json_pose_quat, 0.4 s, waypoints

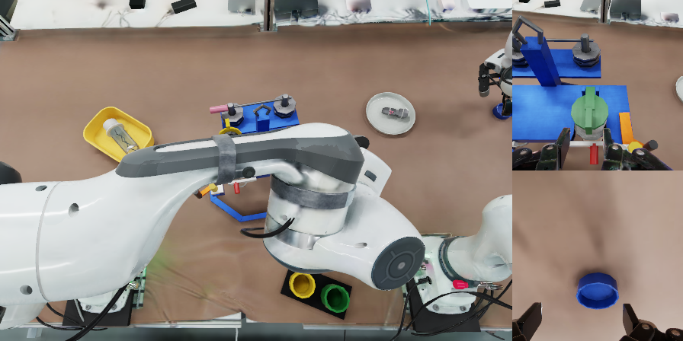R 534 -859 66, -15 -47 -87, 96 -28 -1, 84. L 202 -80 356, 64 11 -76, 17 -99 -1, 36. Camera -14 30 934, 33 2 -94, 0 -100 -2
{"right": {"position": [0.534, -0.859, 0.066], "rotation": [0.147, 0.774, 0.580, -0.207], "gripper": 0.084}, "left": {"position": [0.202, -0.080, 0.356], "rotation": [0.032, -0.935, -0.079, -0.343], "gripper": 0.036}}

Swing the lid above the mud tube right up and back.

{"right": {"position": [0.549, -0.869, 0.063], "rotation": [0.156, 0.769, 0.585, -0.206], "gripper": 0.085}, "left": {"rotation": [0.029, -0.936, -0.077, -0.343]}}
